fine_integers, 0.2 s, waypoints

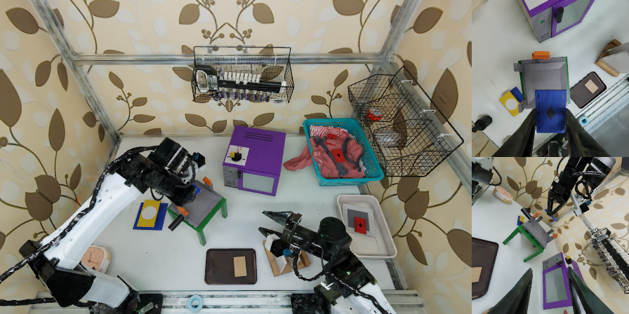R 174 -114 248, 48 87 -13, 61 -23 76, 48. L 263 114 254, 27 -25 -93, -65 -76 1, 39. Camera -123 -40 907, 63 1 -78, 0 -100 -1
17366,-11409,24822,-12910,-18628,-19873,4791,26258,11387,25443,27693,-10244,5206,3879

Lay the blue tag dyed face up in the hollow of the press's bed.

17245,-14122,21495,-18276,-16477,-16383,4021,26759,12101,25054,28743,-9540,4255,2620
